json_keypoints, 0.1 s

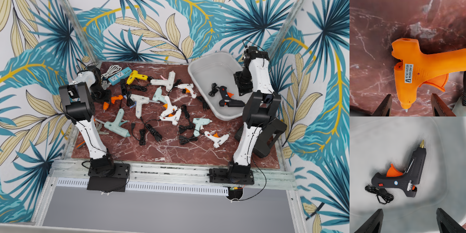R 429 -345 161, 10 -2 -99, -98 -18 -10, 71. L 385 408 39, 2 -1 -100, 0 -100 1, 49. Camera -188 -31 951, 48 2 -88, 5 -100 0
{"right": {"points": [416.9, -342.6, 279.9, 473.6, -336.9, 165.0, 384.8, -353.4, 156.2]}, "left": {"points": [382.3, 408.8, 159.0, 384.9, 373.2, 39.3, 384.9, 442.7, 38.8]}}

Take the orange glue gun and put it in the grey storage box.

{"right": {"points": [415.8, -342.5, 278.5, 473.5, -336.9, 163.8, 383.4, -353.4, 154.6]}, "left": {"points": [385.2, 407.8, 145.4, 385.4, 373.7, 25.2, 385.1, 443.5, 25.7]}}
